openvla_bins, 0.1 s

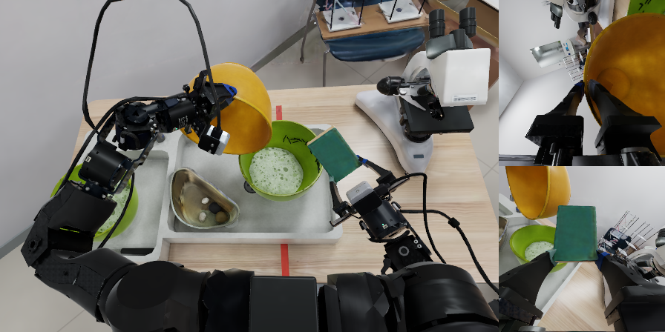R 193 2 660, -40 -76 51, 77 -58 -27, 55. L -32 -139 617, 76 -40 52, -33 46 82, 5. Camera 864, -9 -43 -90

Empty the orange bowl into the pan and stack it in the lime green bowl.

135 130 131 126 128 131 34 128 126 128 126 130 123 0
